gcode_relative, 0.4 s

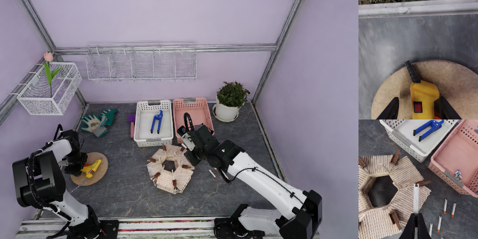R 254 -102 206, 53 33 -78, 66 -74 13, 6. L 259 444 26, -1 26 -97, 100 -3 -2, 53. Camera -136 -53 874, 64 -1 -77, -2 -100 0

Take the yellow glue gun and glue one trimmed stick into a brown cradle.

T1 G91 G1 X0.0 Y0.0 Z0.0 A0.0 B0.0 C0.0 S0.0
T2 G91 G1 X0.5 Y0.4 Z0.3 A0.0 B-0.2 C0.2 S43.8
